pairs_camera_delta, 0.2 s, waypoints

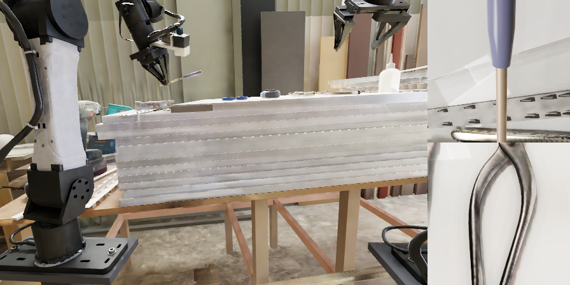R 324 -223 519, 1 65 76, 100 -5 2, 82. L -134 -172 626, 35 83 43, -36 54 -76, 3. Camera 253, -5 -98 -20

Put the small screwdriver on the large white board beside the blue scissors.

R: position x=+0 y=+0 z=+0 rotation rx=-0.1 ry=+0.0 rz=+0.0 | L: position x=+31 y=-8 z=-3 rotation rx=+5.1 ry=+11.9 rz=+5.7 grip=-3
